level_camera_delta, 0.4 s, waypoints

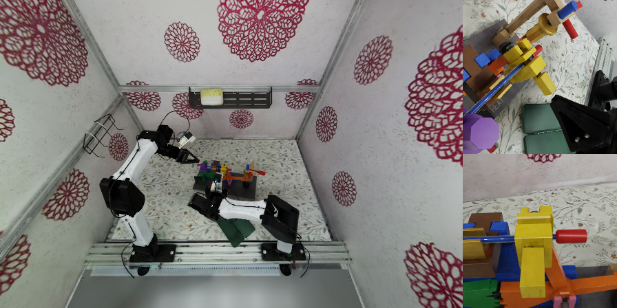R -55 704 403, 18 27 95, 98 4 -20, 0. L -173 614 469, 85 52 -3, 36 -63 -68, 40. Camera 887, 0 77 64, 100 0 0

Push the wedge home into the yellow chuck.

R499501503501499496500 L500500500500500500499
